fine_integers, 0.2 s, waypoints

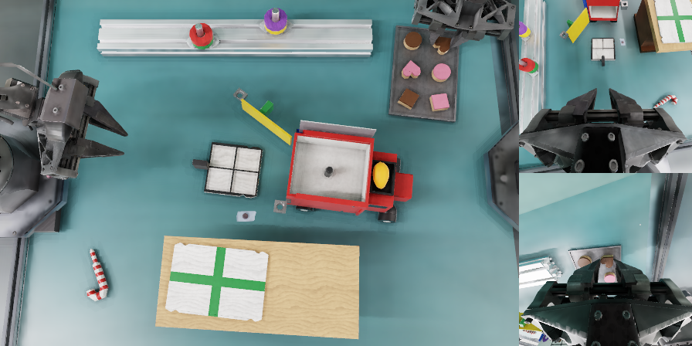R 259 -304 23, 0 0 -100, -21 -98 0, 27. L 44 243 101, -8 -66 -75, -99 12 0, 25. Camera -167 -9 796, 23 4 -97, 1 -100 -4
25907,-30399,2287,-31219,3314,23,2711,4375,24301,10061,16709,-18875,6325,2549

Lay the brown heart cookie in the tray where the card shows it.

25705,-30229,4916,-31265,3186,48,1472,4389,24321,10037,16723,-18889,6329,2634
